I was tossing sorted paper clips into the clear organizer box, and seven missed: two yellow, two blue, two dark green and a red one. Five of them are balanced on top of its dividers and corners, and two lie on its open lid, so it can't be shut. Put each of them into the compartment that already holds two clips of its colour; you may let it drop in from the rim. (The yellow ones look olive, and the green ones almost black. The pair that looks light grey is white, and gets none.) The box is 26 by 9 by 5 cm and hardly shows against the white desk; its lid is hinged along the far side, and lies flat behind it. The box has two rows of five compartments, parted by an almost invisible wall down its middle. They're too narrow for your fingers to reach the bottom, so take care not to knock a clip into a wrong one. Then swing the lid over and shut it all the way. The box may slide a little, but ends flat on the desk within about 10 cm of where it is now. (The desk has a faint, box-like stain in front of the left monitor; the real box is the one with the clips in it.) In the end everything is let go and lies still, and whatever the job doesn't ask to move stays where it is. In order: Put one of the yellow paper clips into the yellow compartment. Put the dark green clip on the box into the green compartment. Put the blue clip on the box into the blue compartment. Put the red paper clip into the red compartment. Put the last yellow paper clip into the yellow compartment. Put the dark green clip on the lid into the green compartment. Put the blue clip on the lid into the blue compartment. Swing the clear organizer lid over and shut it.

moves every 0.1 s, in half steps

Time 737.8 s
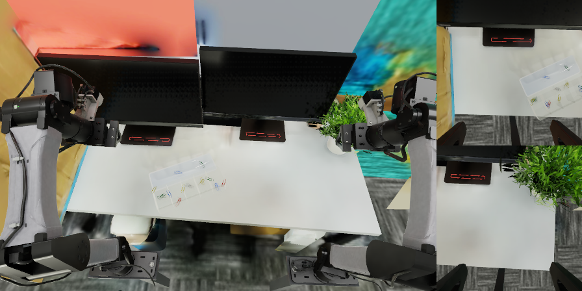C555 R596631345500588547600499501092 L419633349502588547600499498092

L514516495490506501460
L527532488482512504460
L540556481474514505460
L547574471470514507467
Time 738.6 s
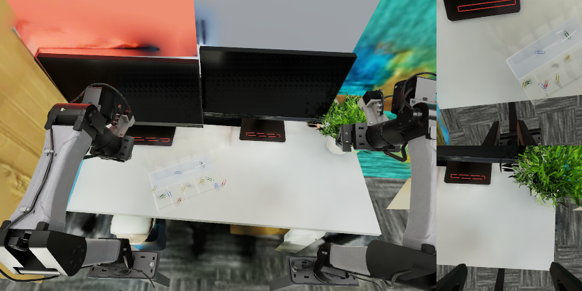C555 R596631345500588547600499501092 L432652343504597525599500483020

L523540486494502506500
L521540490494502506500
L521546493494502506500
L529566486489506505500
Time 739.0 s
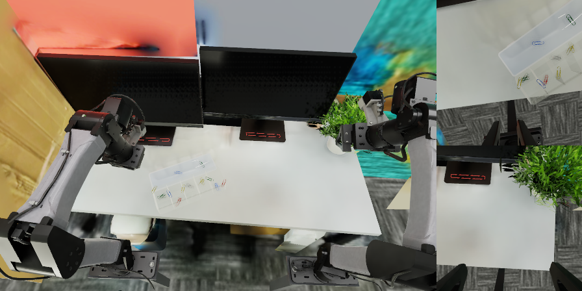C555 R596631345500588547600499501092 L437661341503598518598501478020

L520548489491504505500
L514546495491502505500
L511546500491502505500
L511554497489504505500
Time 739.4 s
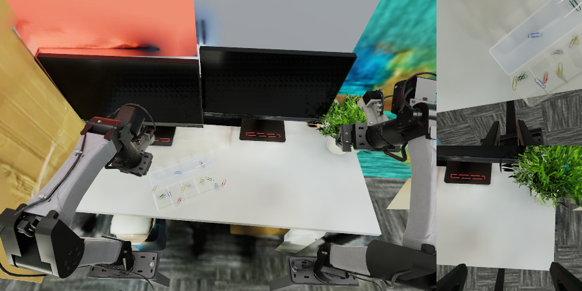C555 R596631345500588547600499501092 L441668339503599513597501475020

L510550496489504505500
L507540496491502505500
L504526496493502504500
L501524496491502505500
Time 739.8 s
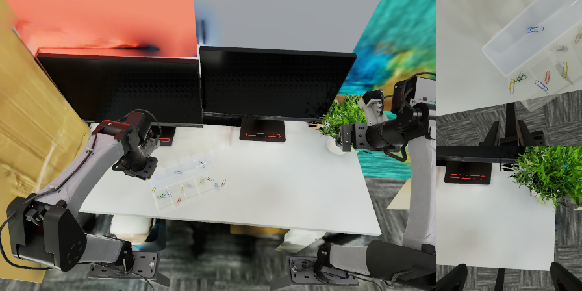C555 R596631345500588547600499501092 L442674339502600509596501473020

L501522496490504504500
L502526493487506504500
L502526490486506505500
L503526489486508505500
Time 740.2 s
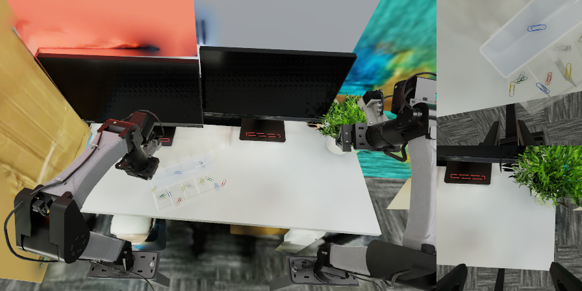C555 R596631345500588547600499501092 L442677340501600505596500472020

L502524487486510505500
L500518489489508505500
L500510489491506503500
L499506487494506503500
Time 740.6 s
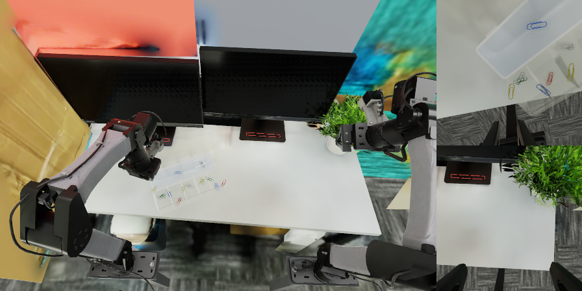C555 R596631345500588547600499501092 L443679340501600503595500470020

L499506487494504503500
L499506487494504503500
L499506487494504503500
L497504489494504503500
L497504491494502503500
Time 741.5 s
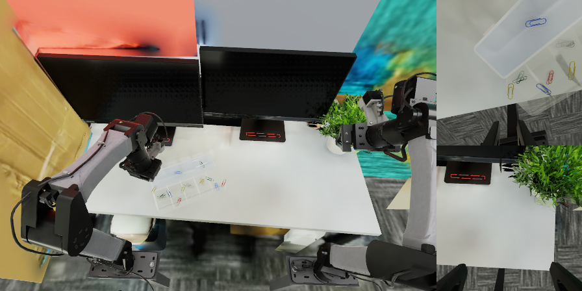C555 R596631345500588547600499501092 L443679339500600501595501468020

L497500494
L497500494
hold
hold
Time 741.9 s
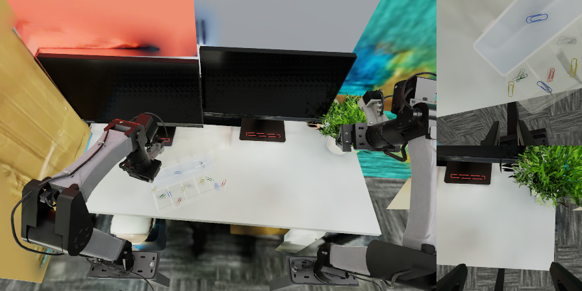C555 R596631345500588547600499501092 L443680339499600500595501468020

hold
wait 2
L501514499503504500500
L503532497503506500500
L504546499503508500500
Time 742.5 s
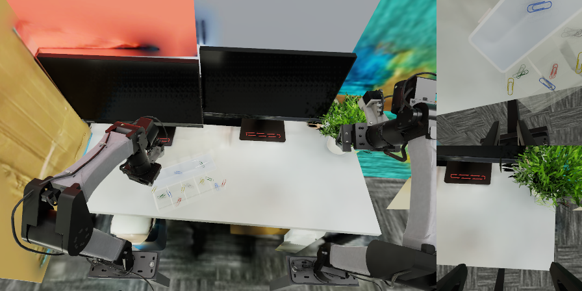C555 R596631345500588547600499501092 L442683336498600496594500467020

L508544511509508497500
L510538521513506496500
L511534526513504496500
L511528526513504496500
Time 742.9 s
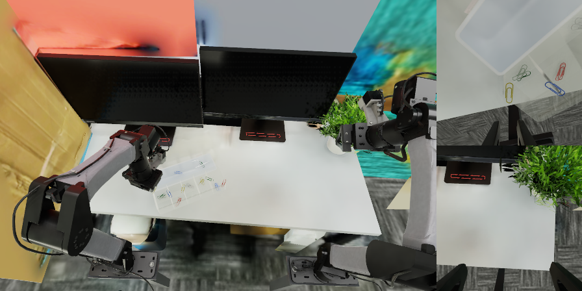C555 R596631345500588547600499501092 L442689334498600495594500465020

L511518526513504496500
L509516524511504497500
L510518521511504497500
L508522520509506497500
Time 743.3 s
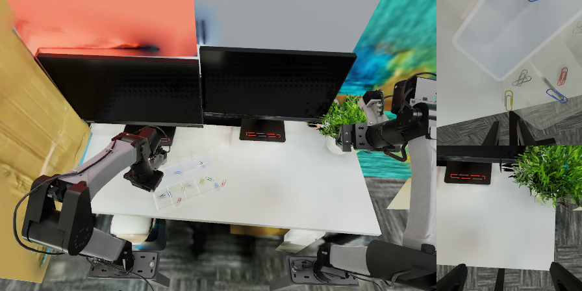C555 R596631345500588547600499501092 L443691335498600497593500464020

L507524519509506497500
L507520521509506497500
L507514521509504497500
L508508520509502497500
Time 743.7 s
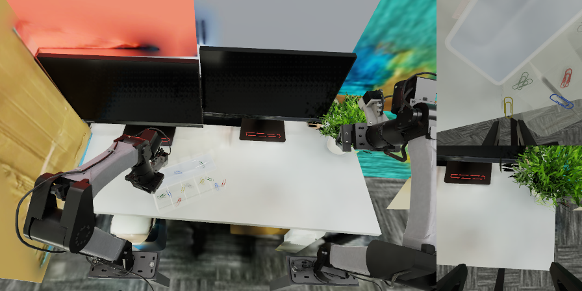C555 R596631345500588547600499501092 L443693335498600497592500462020

L507506519509502497500
L507504519509502497500
L507504519509502497500
L505504514507500499500
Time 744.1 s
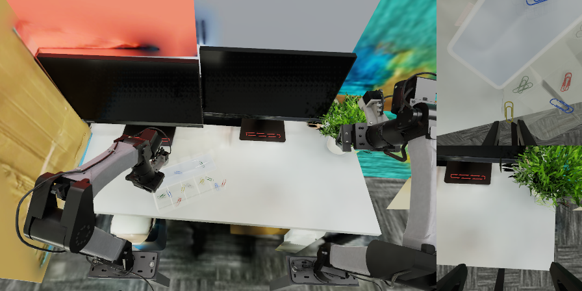C555 R596631345500588547600499501092 L443694336499600499592501461020

L504502510
L501502504
hold
hold
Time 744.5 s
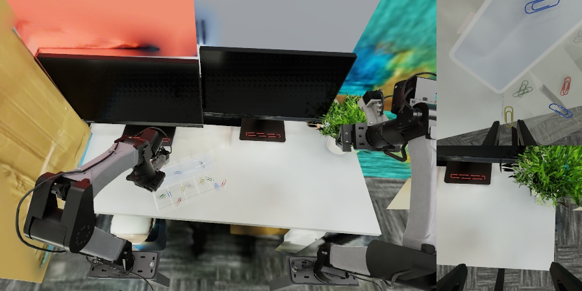C555 R596631345500588547600499501092 L444694337499600501592501461020

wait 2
L500506497
L501512496
L503516497497498500500
L504512499
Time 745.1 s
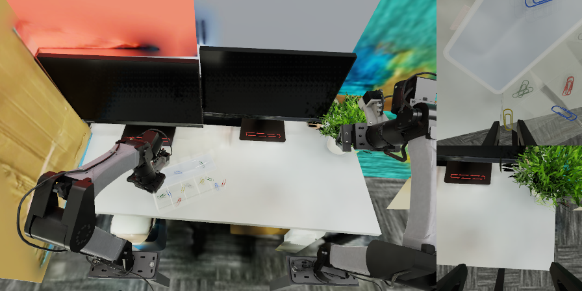C555 R596631345500588547600499501092 L443696337499600499592501461020

L503508503
L503508503
L501506501
L503506500
L501506499
L501506499
L501506499
L501506499
L501506499
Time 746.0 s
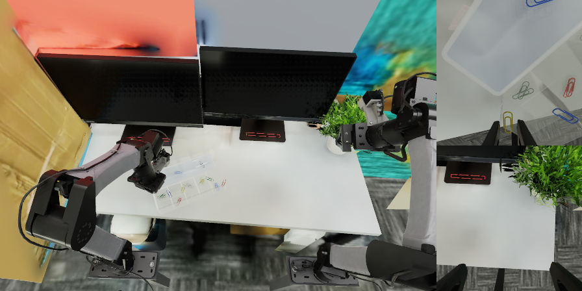C555 R596631345500588547600499501092 L443696337499600499592501461020

L501506499
L501506499
L501506499
L501506499
L501506499
L501506499
L501506499500500497487
L501506499500500497487
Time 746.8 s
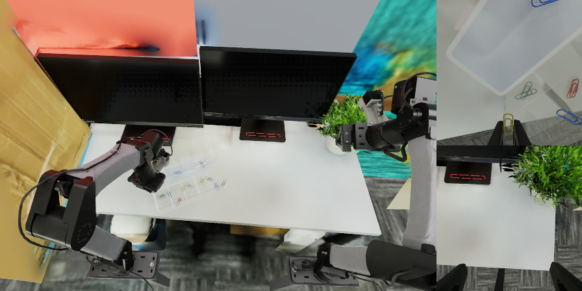C555 R596631345500588547600499501092 L443696337496600500592503461011

L506506497499500496495
L509506495497500494500
L509506495497500494500
L509506495497500494500
L509490495497500494500
L509474495497500494500
L535462505499486493500
L561450514500472494500
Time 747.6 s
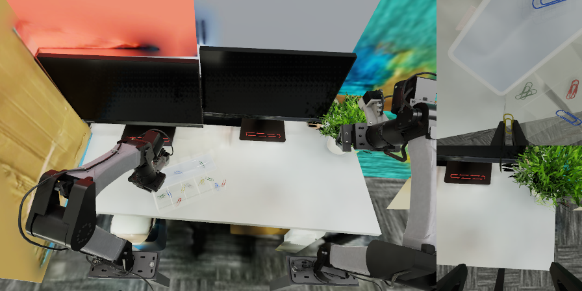C555 R596631345500588547600499501092 L444695338496600501593504463009

L566448517500468494500
L572460517497462494500
L572474511493458496500
L582478513493456496500
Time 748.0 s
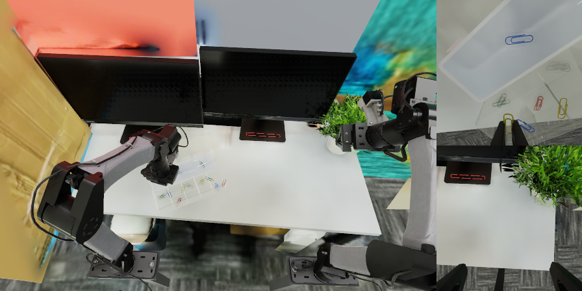C555 R596631345500588547600499501092 L456692342496600502597504477009

L589478517494454494500
L589476520496452496500
L587478519496452496500
L559478510494464497500
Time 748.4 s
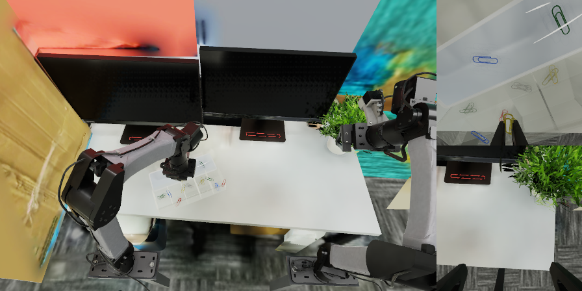C555 R596631345500588547600499501092 L470692346497600503600503495009

L551482507494466497500
L544482505493468498500
L549484508494468497500
L547484505494474497500
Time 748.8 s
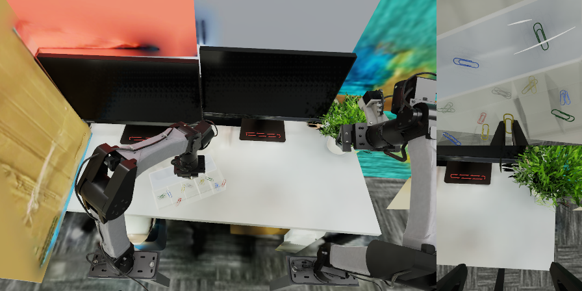C555 R596631345500588547600499501092 L477693348497600503600503509009

L537482501494476497500
L525480500493480498500
L520486498493480498500
L518490496493480498500
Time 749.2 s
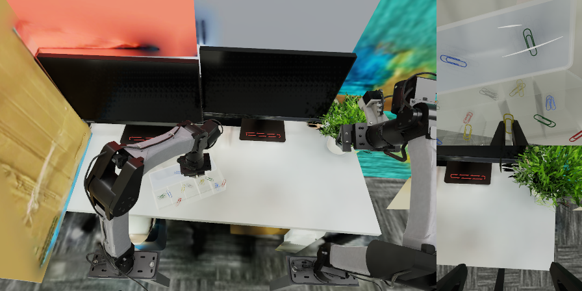C555 R596631345500588547600499501092 L481693349497600502598502518009

L517494495493478498500
L520494498494478497500
L520492500496476496500
L518488502496480496500
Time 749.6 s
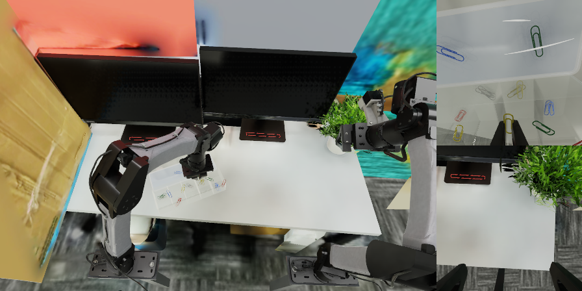C555 R596631345500588547600499501092 L482695349496600500596504528009

L517486503499486496500
L515482505499492496500
L514482503499496496500
L513482504
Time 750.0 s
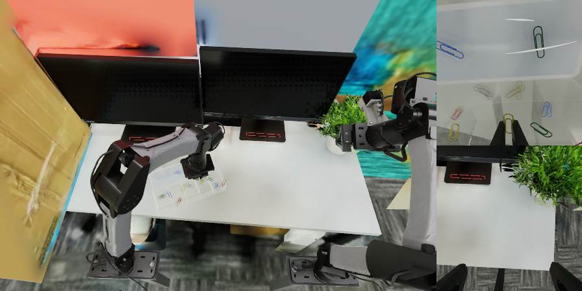C555 R596631345500588547600499501092 L483695349496600500595504532009

L513482504
L508484500
L502492493
L496498490
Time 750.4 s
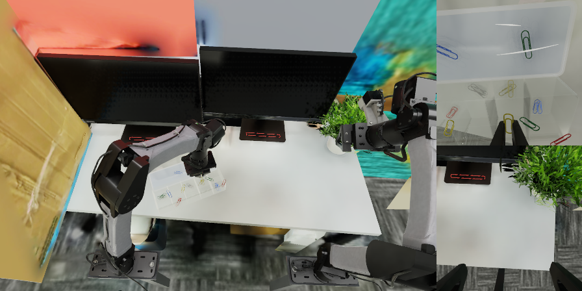C555 R596631345500588547600499501092 L485693350498600501595501532009

L496500490
L499500496
hold
hold
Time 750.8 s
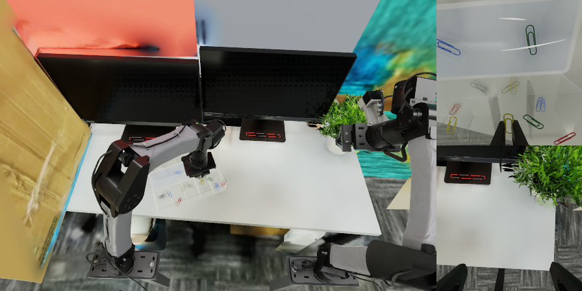C555 R596631345500588547600499501092 L484693349497600499595503532009

hold
hold
L500500503501500499519
L500500503501500499519
L499500501500500500510
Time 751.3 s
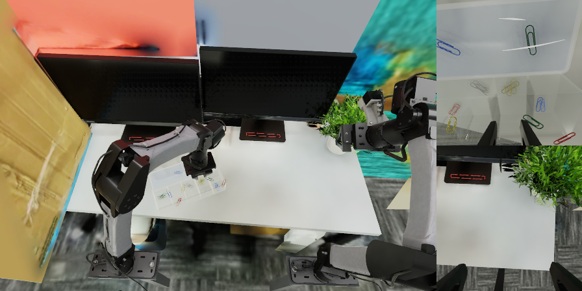C555 R596631345500588547600499501092 L484693349498600499595503532027

hold
hold
hold
L501492501501484499500
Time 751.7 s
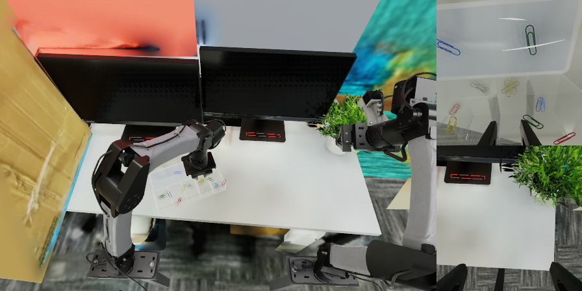C555 R596631345500588547600499501092 L484693349498600499594503533027

L501484501501468499500
L508474500501454499500
L516466499500448500500
L531470492500444500500
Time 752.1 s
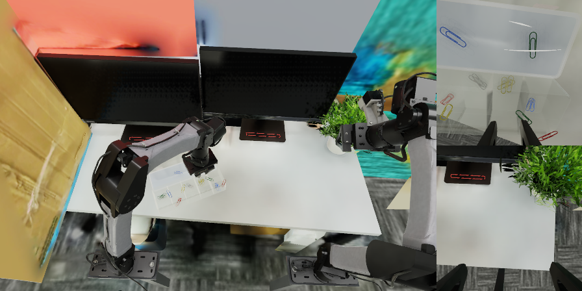C555 R596631345500588547600499501092 L486690350499600501586501551027

L540480487499444501500
L529496484496458504500
L522512485494458506500
L516516488496458504500
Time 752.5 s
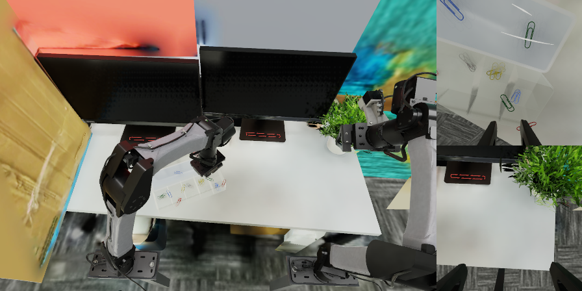C555 R596631345500588547600499501092 L492689348499600500574501568027

L517518489497460503500
L513512493499472501500
L509512497500474500500
L506514503501472501500
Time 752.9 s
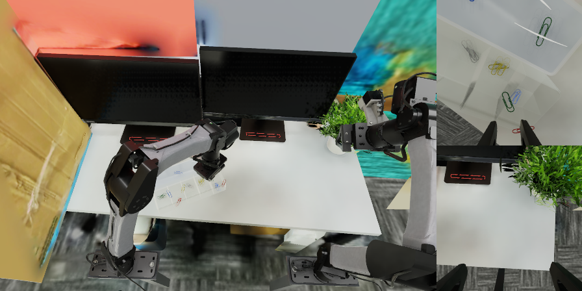C555 R596631345500588547600499501092 L494690347497600498563503578027

L506518503501470501500
L506522503503472500500
L506522503503464500500
L504526504503456500500
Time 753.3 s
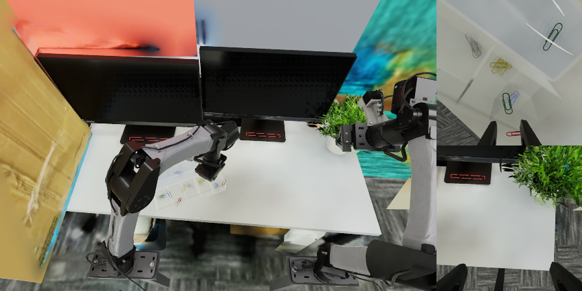C555 R596631345500588547600499501092 L495691347497600498550503587027

L501526501503464500500
L500524500501478501500
L497522497501488501500
L497518497501494501500
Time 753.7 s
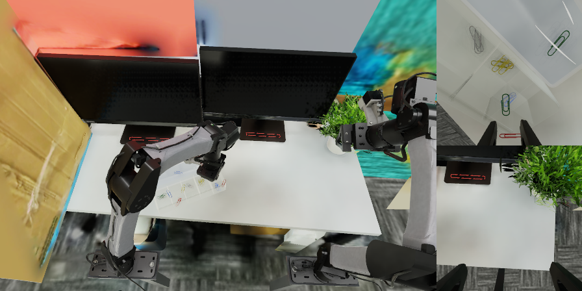C555 R596631345500588547600499501092 L495692347498600499540502592027

L497518497
L497518497
L499512499
L499508501
